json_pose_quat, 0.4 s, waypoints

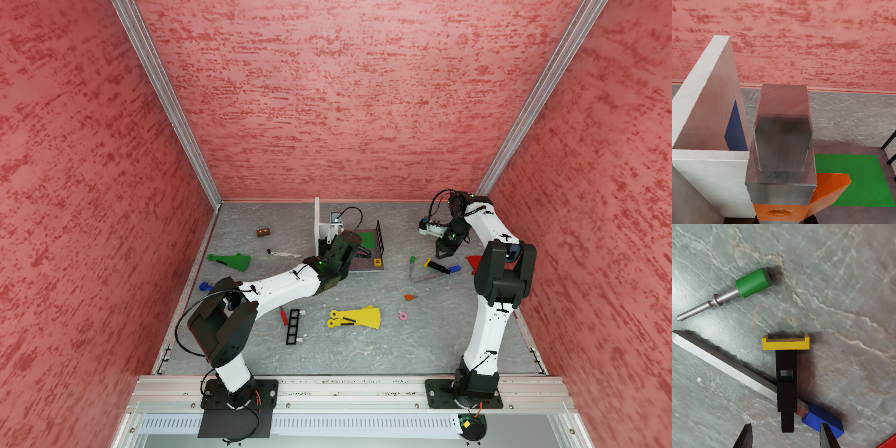R 416 -325 91, 0 10 -99, 77 -63 -7, 39. L 404 50 208, 93 3 -38, 3 -100 0, 16. Camera -126 56 892, 64 -1 -77, 0 -100 1
{"right": {"position": [0.416, -0.325, 0.091], "rotation": [0.047, -0.903, -0.426, -0.021], "gripper": 0.039}, "left": {"position": [0.404, 0.050, 0.208], "rotation": [0.010, -0.829, -0.012, -0.559], "gripper": 0.016}}

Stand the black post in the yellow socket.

{"right": {"rotation": [0.048, -0.903, -0.426, -0.020]}, "left": {"position": [0.406, 0.051, 0.197], "rotation": [0.012, -0.829, -0.011, -0.559], "gripper": 0.000}}
